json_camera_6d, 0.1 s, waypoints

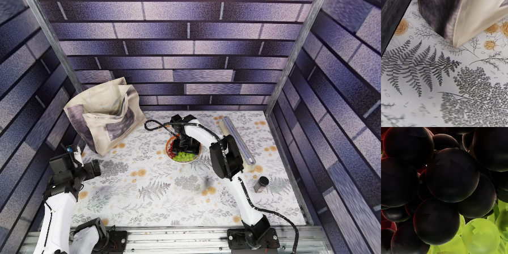R -23 141 964, -2 65 76, 99 11 -7, 90. L -455 175 792, -25 -9 96, 94 -24 22, 94. Camera 870, 1 -65 -76
{"right": {"position": [-0.023, 0.141, 0.964], "rotation": [0.130, -0.751, 0.648, 0.991, 0.110, -0.071], "gripper": 0.090}, "left": {"position": [-0.455, 0.175, 0.792], "rotation": [-0.216, -0.965, -0.146, 0.944, -0.245, 0.221], "gripper": 0.094}}

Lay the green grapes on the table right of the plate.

{"right": {"position": [-0.024, 0.141, 0.963], "rotation": [0.131, -0.749, 0.649, 0.991, 0.114, -0.068], "gripper": 0.072}, "left": {"position": [-0.454, 0.175, 0.792], "rotation": [-0.218, -0.966, -0.142, 0.944, -0.246, 0.219], "gripper": 0.094}}
